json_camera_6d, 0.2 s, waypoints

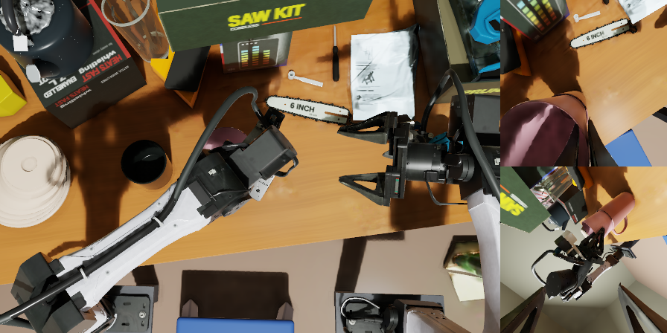R 153 -16 688, -93 -8 36, 16 79 59, 91. L -2 -9 811, 14 -20 97, 87 50 -2, 9. Camera 954, 0 -22 -98
{"right": {"position": [0.153, -0.016, 0.688], "rotation": [0.331, -0.606, 0.723, 0.157, 0.791, 0.591], "gripper": 0.091}, "left": {"position": [-0.002, -0.009, 0.811], "rotation": [0.481, -0.844, -0.238, 0.866, 0.500, -0.021], "gripper": 0.009}}

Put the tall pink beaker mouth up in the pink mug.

{"right": {"position": [0.153, -0.016, 0.688], "rotation": [0.330, -0.607, 0.723, 0.157, 0.791, 0.592], "gripper": 0.092}, "left": {"position": [-0.005, -0.004, 0.823], "rotation": [0.486, -0.845, -0.223, 0.865, 0.501, -0.014], "gripper": 0.000}}
